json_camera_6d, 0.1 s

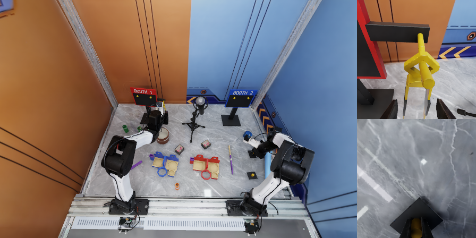R 477 218 938, -17 48 86, 70 -56 45, 12. L -100 -43 972, 17 -54 82, 99 9 -15, 46. Camera 892, -1 -63 -78
{"right": {"position": [0.477, 0.218, 0.938], "rotation": [-0.694, -0.678, 0.244, 0.700, -0.557, 0.447], "gripper": 0.012}, "left": {"position": [-0.100, -0.043, 0.972], "rotation": [-0.005, -0.837, -0.548, 0.985, 0.090, -0.146], "gripper": 0.046}}

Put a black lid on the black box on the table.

{"right": {"position": [0.473, 0.208, 0.918], "rotation": [-0.648, -0.706, 0.287, 0.742, -0.500, 0.446], "gripper": 0.005}, "left": {"position": [-0.102, -0.032, 0.957], "rotation": [0.001, -0.841, -0.541, 0.986, 0.092, -0.142], "gripper": 0.046}}
